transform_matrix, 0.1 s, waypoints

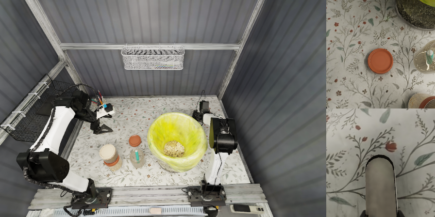R 498 -338 50, 63 -1 -77, -25 -95 -20, 26. L 303 210 258, 15 -63 -76, -97 -25 1, 94. Camera -130 -71 883, 65 -1 -76, -2 -100 0
right matrix: 0.731 -0.253 0.634 0.498 -0.322 -0.947 -0.007 -0.338 0.602 -0.199 -0.773 0.050; gripper: 0.026
left matrix: 0.200 -0.968 0.154 0.303 -0.739 -0.252 -0.625 0.210 0.644 0.011 -0.765 0.258; gripper: 0.094

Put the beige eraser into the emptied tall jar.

right matrix: 0.782 -0.120 0.612 0.477 -0.342 -0.903 0.259 -0.307 0.521 -0.412 -0.747 0.137; gripper: 0.010
left matrix: 0.195 -0.968 0.159 0.303 -0.740 -0.252 -0.624 0.210 0.644 0.004 -0.765 0.258
